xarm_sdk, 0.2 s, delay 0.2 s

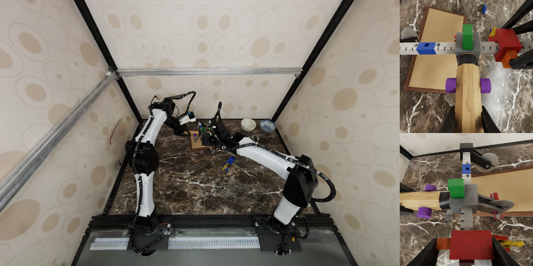R 394 18 199, 62 36 -70, 18 -93 -32, 58. L 437 129 200, 1 -64 -77, -95 -25 19, 28. Camera -55 64 799, 63 -1 -77, -1 -100 0
right.set_servo_cartesian([393.5, 17.9, 199.0, -155.0, -39.8, -5.9])
right.set_gripper_position(522)
left.set_servo_cartesian([436.7, 129.2, 200.3, 166.0, -37.9, -66.8])
left.set_gripper_position(248)

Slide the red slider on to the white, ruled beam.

right.set_servo_cartesian([388.9, 15.1, 196.3, -155.5, -39.2, -5.5])
right.set_gripper_position(506)
left.set_servo_cartesian([439.9, 130.5, 194.6, 166.3, -37.0, -66.5])
left.set_gripper_position(0)
